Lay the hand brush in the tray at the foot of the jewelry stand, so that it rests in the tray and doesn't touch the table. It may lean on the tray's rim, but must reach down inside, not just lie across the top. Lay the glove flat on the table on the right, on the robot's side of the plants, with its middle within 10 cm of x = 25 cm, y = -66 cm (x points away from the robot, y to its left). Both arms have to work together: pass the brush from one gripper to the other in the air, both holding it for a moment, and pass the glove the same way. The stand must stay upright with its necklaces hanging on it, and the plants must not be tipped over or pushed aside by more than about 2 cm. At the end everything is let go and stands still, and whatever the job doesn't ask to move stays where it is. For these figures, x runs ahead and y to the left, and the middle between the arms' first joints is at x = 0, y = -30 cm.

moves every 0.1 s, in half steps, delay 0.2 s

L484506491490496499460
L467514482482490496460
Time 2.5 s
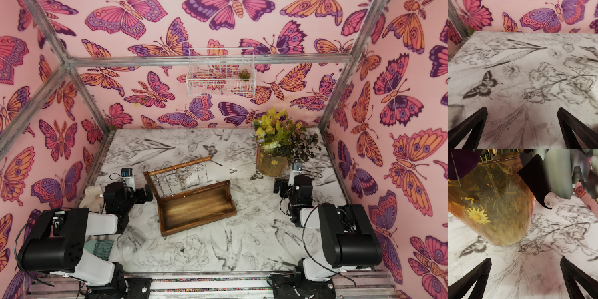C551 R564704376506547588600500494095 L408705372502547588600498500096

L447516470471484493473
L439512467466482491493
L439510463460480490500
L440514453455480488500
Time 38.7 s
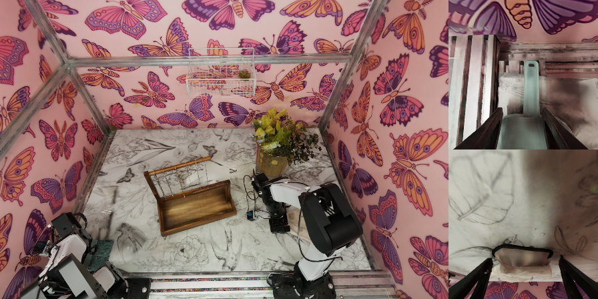C551 R554720336536593498501501600092 L361718300446584495498505600055

L489516513506504499500
L491518512505504497500
L489516513506506499500
L489514513506504499500
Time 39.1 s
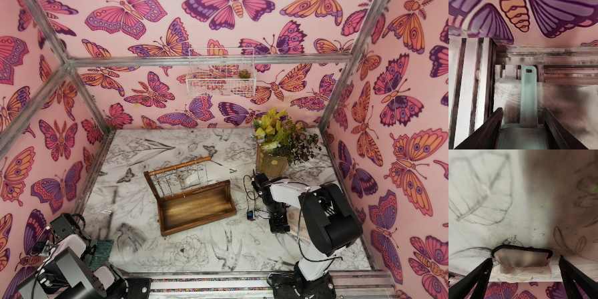C551 R554720336536593499501501600092 L359719301445584496498503600055

L492510514506504499500
L497506511505504497460
L502506508505504497460
L503506505503504496465
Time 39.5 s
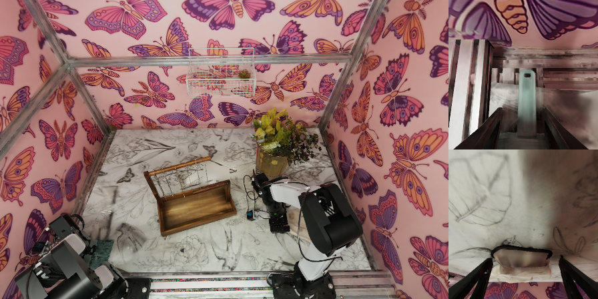C551 R554720337536593499501501600092 L357721302444583497498502600045

L504506507503504496478
L504506507503504496478
L503506505503504496478
L505506504503504496490
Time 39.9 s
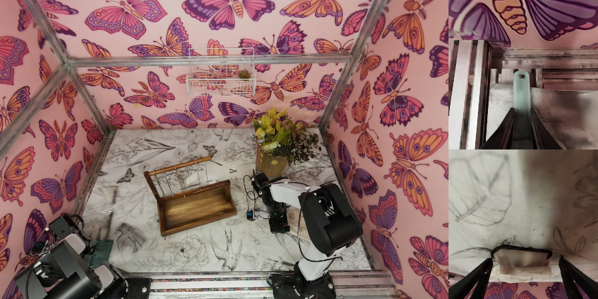C551 R554720337536593499501501600092 L357721302444583497498502600023

L505506504
L505506502
L505504502
L504504500
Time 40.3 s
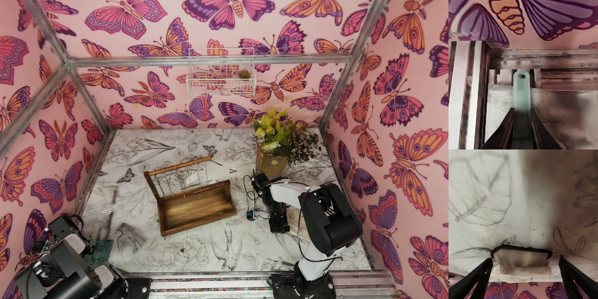C551 R554720337536593499501501600092 L357721302444583498499502600023

L504504500
L504504500
L504504500
L504504500
L504504500
L504504500
L504504500
L504504500
R499474498 L510484506502500495490
R497448499 L515464515502500495490
R479440495501500511500 L534454534505500488490
R463444495504500520500 L541444550505498488490
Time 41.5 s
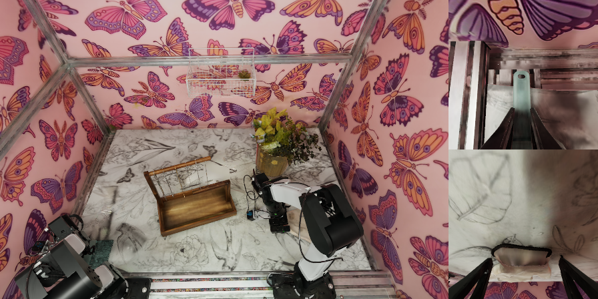C551 R554719336536593499501500600092 L358721303445584499500501600023

R455460488502500524500 L540444551505494488490
R449472482500498525464 L548446542505490484490
R443478483499500528464 L557450533502488478490
R438478486503500530482 L563450532500488475490
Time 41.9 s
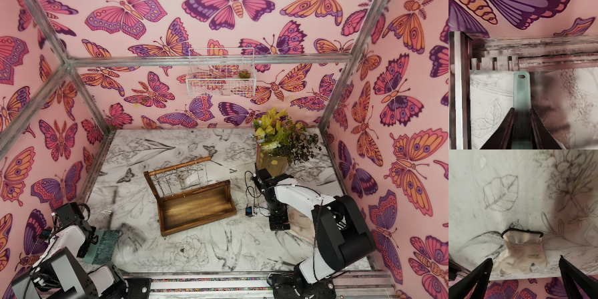C551 R550711336527596503501497600083 L365715312452588505506497600023

R451484490502500524500 L546460518499488482490
R445484487502500529500 L552460512498490476490
R434484484502500533500 L564460508499492469490
R439488485503500530500 L556458510498494471490
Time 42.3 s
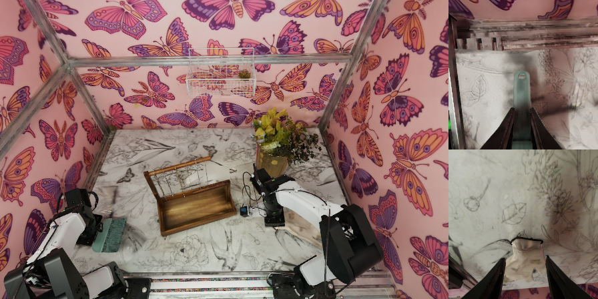C551 R543708334515599505500495600057 L373710319464593507504494600023

R428486485504500537500 L565458510500496466490
R420488482504502541500 L574460503498498460490
R406484483505500547500 L589458499500502454490
R400480484507502551500 L595458498501504452490
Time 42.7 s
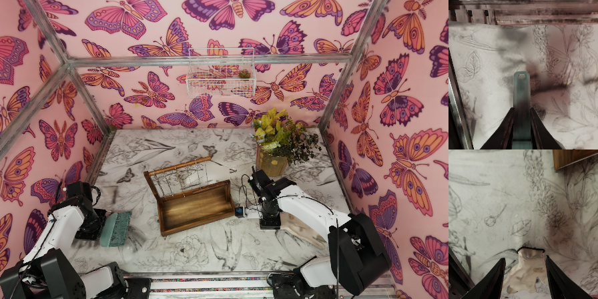C551 R535706331501600507500493600057 L383706321480598508503493600023

R400478489507502551500 L599458494500504450490
R401476490507502551500 L600456491502504449490
R421480498506502540500 L575460491502502462490
R421478498504502541500 L577458490501502465490
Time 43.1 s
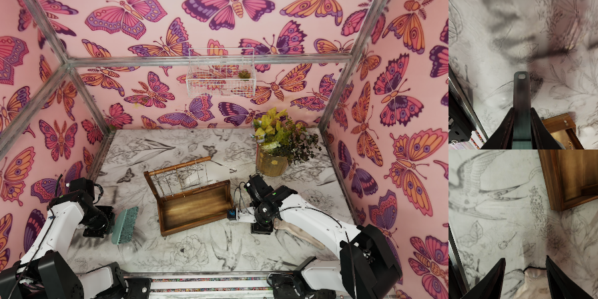C551 R523704327480597510501490599057 L396703322505599509504491599023

R419476499505500543500 L583456489500502463490
R427476496505500538500 L573458492501502468490
R425470496507500542500 L575454491500502466490
R420466496506500545500 L581452490499502462490
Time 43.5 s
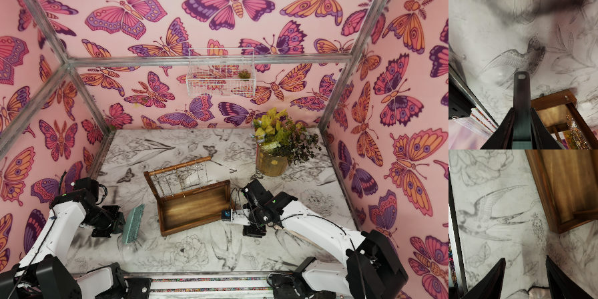C551 R514702324464593512503488599057 L408700322525596509506489599023

R428470498506498540500 L572456490498500467490
R423464497508498544500 L576452488498500462490
R417458495508498548500 L582452487496502459490
R427462496507498542500 L568456488498502467490
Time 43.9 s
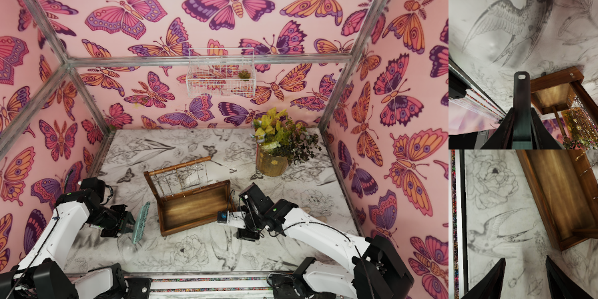C551 R506700322451586514505487599057 L419697321541591508507488599023

R421454498507498546500 L572454486498502462490
R414450497507498551500 L577452483497502456490
R406446490507496555500 L587450480495504450490
R402438492509496559500 L589448479495506446490
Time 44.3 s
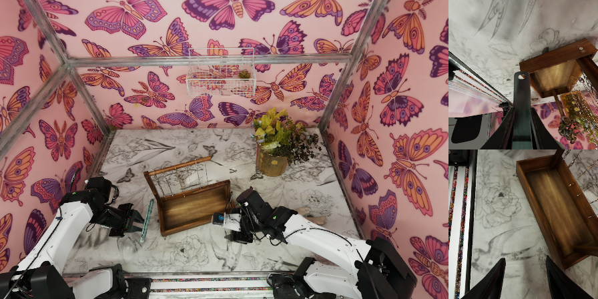C551 R498698320437577515506486599057 L430692321557582507508486599023

R399430494510496563500 L585444481496506443490
R401430495510498563500 L579442482497506445490
R423440501507498551500 L559450486498504458490
R430436502508498548500 L551452488497504461490
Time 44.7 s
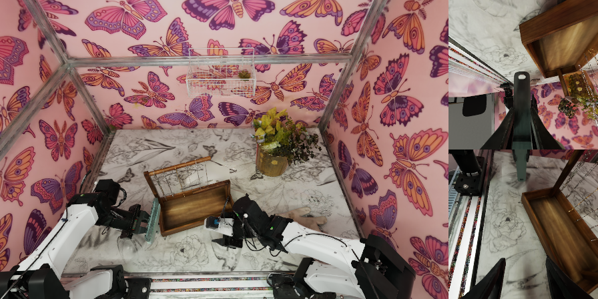C551 R487695316422561514507486599057 L442688318576565503509486599023

R436434503509498545500 L546454488496504463490
R439442497508498544500 L544458485497506465490
R451450497509498536500 L535462485496504472490
R457454501507500533500 L528464489498502476490
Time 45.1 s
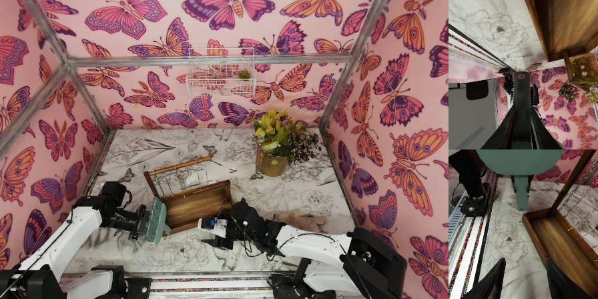C551 R479691315413547514509486599057 L449684316586551499510485598023

R459454504506500528500 L523466492497502479490
R462460505507500526500 L520468491497502481490
R465464503505500522500 L519470492497502481490
R466464505507500521500 L519472489496502484490
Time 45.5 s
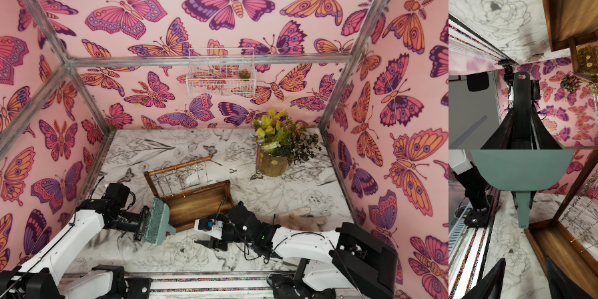C551 R474689314409539513509486599057 L453682315591542498510484598023

R468466504507502521500 L519472489496502484490
R471466505506502519500 L516472491497502486490
R476466506505502518500 L511474494499502489490
R481468508507502517500 L507478496498502492490
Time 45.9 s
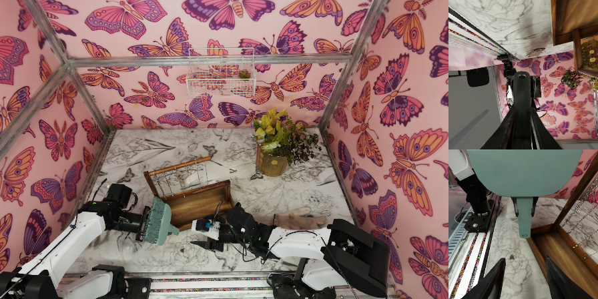C551 R471688313407535513508486599057 L455680314593536497510484598023

R484472509506502515500 L506480494497502495490
R484474509505502513500 L506482494497502495490
R486478508504502511500 L506482494
R488478507503502510500 L504484495
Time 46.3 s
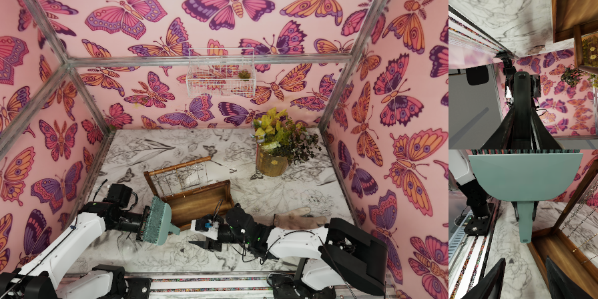C551 R470687313406532513509485599057 L456680314594534496510484598023

R490480503505502509500 L501486497
R492482502504500507500 L500488500
R495488503 L501492502
R497494504 L501494502
